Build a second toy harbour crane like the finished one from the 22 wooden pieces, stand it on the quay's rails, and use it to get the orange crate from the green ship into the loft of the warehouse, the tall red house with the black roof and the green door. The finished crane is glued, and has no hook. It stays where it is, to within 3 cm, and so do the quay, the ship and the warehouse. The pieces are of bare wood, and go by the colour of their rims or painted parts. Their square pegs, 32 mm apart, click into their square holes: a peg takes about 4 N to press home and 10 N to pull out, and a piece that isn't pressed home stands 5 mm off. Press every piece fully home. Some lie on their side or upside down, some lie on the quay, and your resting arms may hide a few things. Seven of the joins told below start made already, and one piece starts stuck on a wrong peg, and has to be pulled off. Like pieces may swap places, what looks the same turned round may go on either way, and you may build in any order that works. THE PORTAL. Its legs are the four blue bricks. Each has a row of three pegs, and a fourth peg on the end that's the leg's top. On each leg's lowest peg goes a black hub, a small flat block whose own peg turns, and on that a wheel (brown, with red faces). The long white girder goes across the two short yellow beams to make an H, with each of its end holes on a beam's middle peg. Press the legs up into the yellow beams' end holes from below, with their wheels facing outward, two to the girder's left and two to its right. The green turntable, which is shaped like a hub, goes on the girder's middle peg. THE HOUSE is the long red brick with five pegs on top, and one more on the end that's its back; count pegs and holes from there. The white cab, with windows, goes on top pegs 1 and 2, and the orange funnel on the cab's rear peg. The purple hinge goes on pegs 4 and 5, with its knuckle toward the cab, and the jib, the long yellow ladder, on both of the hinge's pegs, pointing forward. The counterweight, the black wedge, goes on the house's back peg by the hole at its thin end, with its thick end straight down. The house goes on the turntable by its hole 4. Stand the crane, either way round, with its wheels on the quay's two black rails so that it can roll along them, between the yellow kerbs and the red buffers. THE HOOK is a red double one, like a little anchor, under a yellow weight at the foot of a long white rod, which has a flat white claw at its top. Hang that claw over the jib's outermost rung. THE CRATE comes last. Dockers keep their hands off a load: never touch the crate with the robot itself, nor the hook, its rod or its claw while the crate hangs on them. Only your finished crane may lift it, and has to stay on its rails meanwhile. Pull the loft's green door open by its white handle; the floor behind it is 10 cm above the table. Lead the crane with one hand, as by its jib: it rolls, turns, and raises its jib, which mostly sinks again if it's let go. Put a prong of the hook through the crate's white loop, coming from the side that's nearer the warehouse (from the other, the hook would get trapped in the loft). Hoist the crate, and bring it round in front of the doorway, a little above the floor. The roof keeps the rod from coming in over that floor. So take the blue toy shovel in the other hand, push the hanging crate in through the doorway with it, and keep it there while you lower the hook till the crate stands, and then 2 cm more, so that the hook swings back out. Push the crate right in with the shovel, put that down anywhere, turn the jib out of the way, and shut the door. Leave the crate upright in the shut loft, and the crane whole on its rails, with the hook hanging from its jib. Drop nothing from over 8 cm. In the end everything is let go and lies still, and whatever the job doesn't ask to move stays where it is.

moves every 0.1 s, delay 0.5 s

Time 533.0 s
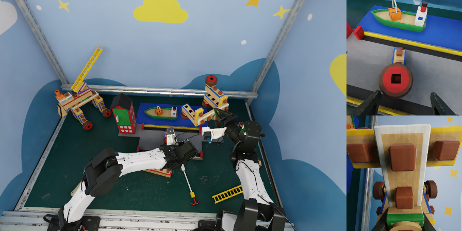C551 R551654377451503587493400499031 L506709368494559580598490515069

R504497503 L477519494497500517500
R502496501 L477518494497500517500
R501497501 L477518494497500517500
R500497501 L476518494497500517500
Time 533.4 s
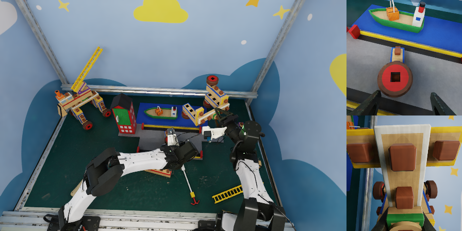C551 R552654378453503588494400500031 L507710369495558581598487515069

R500497501 L476518494497500517500
R501497501 L476518495497500517500
R501497501 L476518494497500517500
R501497500 L477518494497500517500
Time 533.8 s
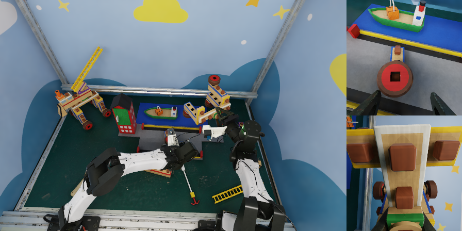C551 R553654379455503589494400500031 L508710369495558581598487515069

R500498500 L477518494497500517500
L476518495497500517500
L476518495497500517500
L476518494497500517500
L477518494497500517500
L477518494497500517500
R500500500 L500500500500500500500
hold
L498501500
L492505498498500506500
L488508496497500509500
L487509496497501510500
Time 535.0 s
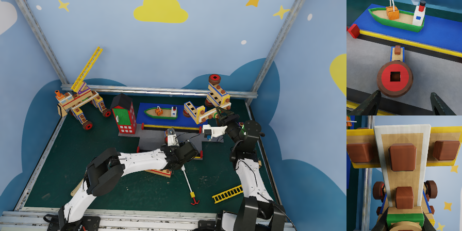C551 R554654379455502589494400499031 L508710369495558581598487515069

L486510496497501510500
L486510496497501511500
L485510495497501511500
L485511495497501512500
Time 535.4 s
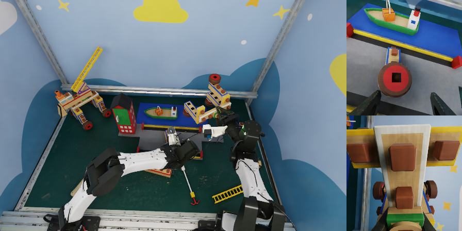C551 R554653379455501589494400498031 L511708370499557582597479516069

L485511495496501512500
L484511495496501512500
L484511495496501512500
L484511494496500513500
